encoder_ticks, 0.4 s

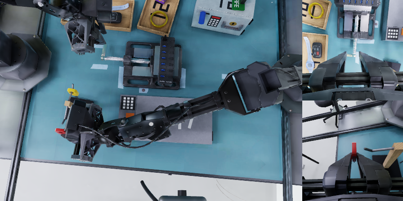R joints 21 57 -46 -38 24 56, -225 249 109, -7 87 -49, 98 -3 -19, 7. L joints 9 -24 40 -2 49 5, 41 164 183, 4 -42 -91, -100 -8 0, 25. Camera -250 14 790, 20 1 -98, 8 -100 1
2291,2698,1525,1614,2324,2687,7,2150,1770,2498,2022,2604,2106,25

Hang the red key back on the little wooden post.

2274,2676,1563,1633,2303,2670,0,2150,1770,2498,2022,2604,2106,24
